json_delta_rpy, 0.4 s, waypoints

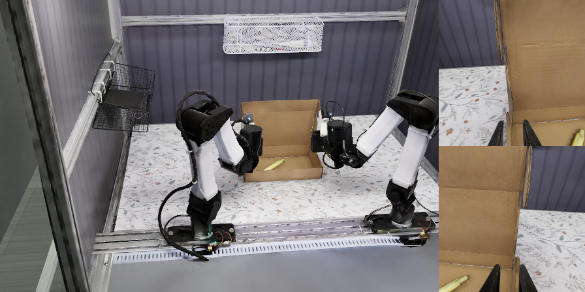R 330 -126 151, 99 7 -13, 7 -100 2, 21. L 327 133 150, 99 -6 -12, -7 -100 -2, 19. Camera -997 331 889, 86 -7 -50, -8 -100 0

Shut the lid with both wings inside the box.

{"right": {"position": {"x": 1.4, "y": -26.6, "z": -1.1}, "rotation": {"roll": -1.0, "pitch": 7.9, "yaw": 18.8}, "grip": 0.05}, "left": {"position": {"x": 2.1, "y": 24.7, "z": 1.6}, "rotation": {"roll": 0.5, "pitch": 7.8, "yaw": -18.7}, "grip": 0.06}}
